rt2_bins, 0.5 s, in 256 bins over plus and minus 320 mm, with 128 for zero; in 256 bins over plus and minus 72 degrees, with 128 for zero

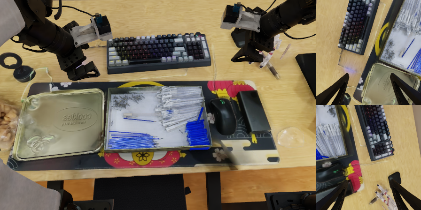R 424 -151 169, 28 37 -88, 95 -21 22, 93. L 386 265 158, 30 -33 -89, -91 -37 -17, 93. Camera 20 100 575, 47 -4 -88, -4 -100 2

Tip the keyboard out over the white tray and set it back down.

0 128 128 128 128 128 128 1 128 128 128 128 128 128 3
